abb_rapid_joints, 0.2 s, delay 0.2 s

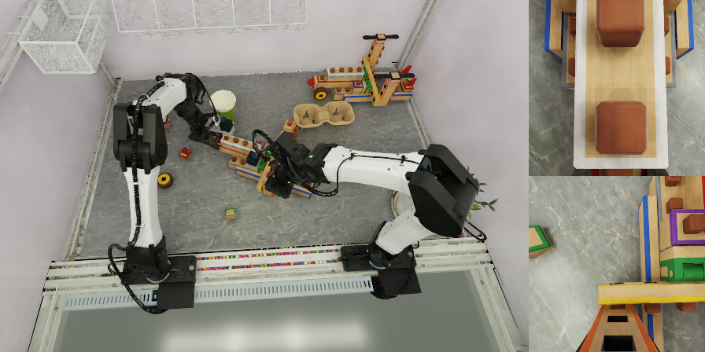R joints 51 87 51 -26 -5 -12, 213 -17 86, 23 44 -87, 90 -44 1, 31. L joints -10 133 108 -73 30 106, 392 143 52, -23 -46 -86, -91 41 2, 31. Camera -163 7 844, 47 -1 -88, -6 -100 -2
T_ROB_R: MoveAbsJ [50.6,86.8,51.4,-25.7,-5.2,-12.3], vmax, fine, tool0;
T_ROB_R: g_MoveTo 31.2;
T_ROB_L: MoveAbsJ [-10.3,132.8,108.0,-73.5,30.3,105.8], vmax, fine, tool0;
T_ROB_L: g_MoveTo 31.3;

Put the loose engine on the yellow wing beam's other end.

T_ROB_R: MoveAbsJ [50.8,88.3,53.0,-19.9,-5.6,-12.7], vmax, fine, tool0;
T_ROB_R: g_MoveTo 0.0;
T_ROB_L: MoveAbsJ [-11.0,132.2,107.1,-72.8,32.3,105.0], vmax, fine, tool0;
T_ROB_L: g_MoveTo 0.0;
